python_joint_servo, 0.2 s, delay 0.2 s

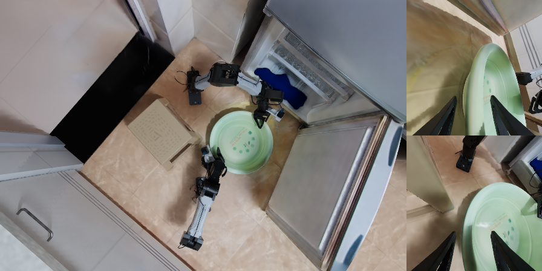R joints 65 43 32 -32 -13 -40, 72 -64 140, 8 73 -67, 93 19 33, 59. L joints -16 113 71 -24 56 6, 357 58 86, -2 -86 -51, -57 -41 71, 59. Camera 15 -44 1529, 1 5 -100, 100 -9 1
right.servo_j([1.127, 0.758, 0.551, -0.563, -0.235, -0.690])
right.gripper.move(0.059)
left.servo_j([-0.288, 1.966, 1.231, -0.413, 0.979, 0.100])
left.gripper.move(0.059)

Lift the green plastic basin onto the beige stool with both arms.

right.servo_j([1.120, 0.798, 0.481, -0.447, -0.252, -0.711])
right.gripper.move(0.060)
left.servo_j([-0.362, 2.132, 1.555, -0.737, 0.903, 0.391])
left.gripper.move(0.060)
